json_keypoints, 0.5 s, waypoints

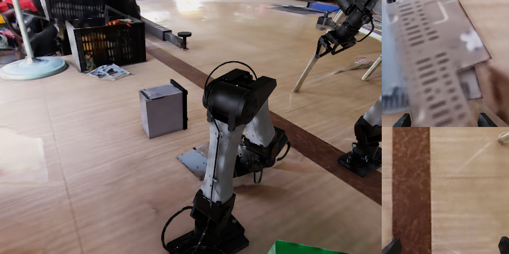R 276 -383 319, 49 -2 -87, -1 -100 1, 95. L 192 98 14, 71 -4 -71, -7 -100 -2, 65. Camera -335 581 611, 73 -43 -53, -50 -87 0
{"right": {"points": [217.3, -381.4, 423.5, 276.9, -326.0, 318.3, 275.3, -440.6, 319.4]}, "left": {"points": [107.5, 102.4, 98.9, 189.3, 55.2, 13.4, 195.3, 140.5, 14.8]}}

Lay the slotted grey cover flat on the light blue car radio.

{"left": {"points": [107.1, 103.8, 124.0, 190.7, 77.1, 39.3, 193.8, 121.7, 40.1]}}
